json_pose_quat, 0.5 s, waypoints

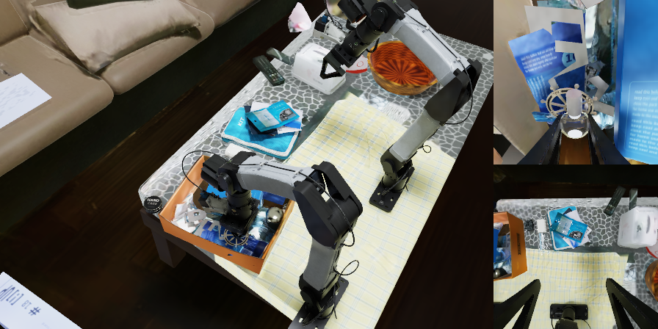R 274 -265 312, 48 3 -87, 2 -100 -2, 92. L 259 196 83, -3 0 -100, 14 -99 -1, 34. Camera -95 683 1060, 37 -53 -76, -82 -57 0
{"right": {"position": [0.274, -0.265, 0.312], "rotation": [0.013, -0.968, -0.008, -0.250], "gripper": 0.092}, "left": {"position": [0.259, 0.196, 0.083], "rotation": [0.003, -0.997, -0.069, 0.014], "gripper": 0.034}}

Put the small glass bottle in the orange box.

{"left": {"position": [0.260, 0.198, 0.093], "rotation": [0.000, -0.998, -0.069, 0.006], "gripper": 0.047}}
